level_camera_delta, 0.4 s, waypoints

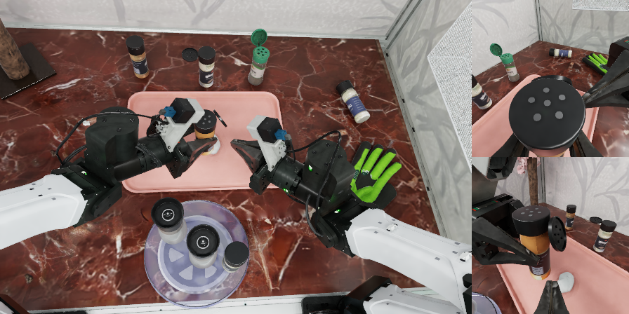R 57 553 297, -78 22 59, 61 0 80, 0. L -5 550 318, 80 26 53, 55 1 -84, 38. Camera 711, 9 89 44, 100 -10 0

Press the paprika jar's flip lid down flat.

R486494514501500500500 L500502499499500500462
